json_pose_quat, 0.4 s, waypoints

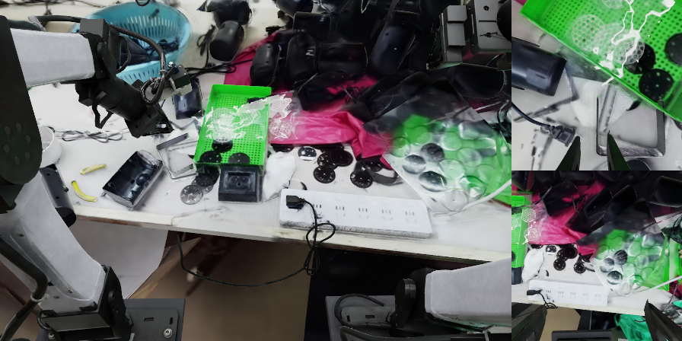R 275 -281 301, 46 -2 -89, -2 -100 1, 92. L 385 191 74, 33 -38 -87, -86 -49 -11, 22. Camera -91 9 565, 59 -1 -81, -1 -100 0
{"right": {"position": [0.275, -0.281, 0.301], "rotation": [0.007, 0.971, -0.009, 0.237], "gripper": 0.092}, "left": {"position": [0.385, 0.191, 0.074], "rotation": [0.083, 0.829, -0.496, 0.246], "gripper": 0.022}}

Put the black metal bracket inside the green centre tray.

{"right": {"position": [0.275, -0.281, 0.302]}, "left": {"position": [0.390, 0.191, 0.024], "rotation": [0.120, 0.844, -0.486, 0.191], "gripper": 0.023}}
